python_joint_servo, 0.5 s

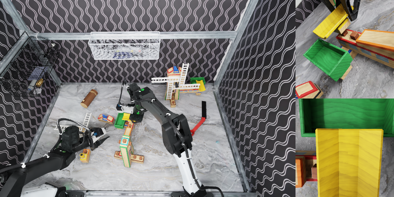R joints 32 128 116 -67 -11 -47, 390 -22 102, 5 27 -96, 98 -18 0, 43. L joints -10 73 19 26 30 40, 293 129 111, 59 -69 -41, -80 -47 -37, 46. Camera -101 -108 914, 62 1 -79, 1 -100 -1
right.servo_j([0.566, 2.233, 2.026, -1.166, -0.189, -0.817])
right.gripper.move(0.043)
left.servo_j([-0.183, 1.272, 0.326, 0.462, 0.524, 0.690])
left.gripper.move(0.046)

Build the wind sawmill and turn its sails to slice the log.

right.servo_j([0.565, 2.230, 1.981, -1.121, -0.189, -0.816])
right.gripper.move(0.000)
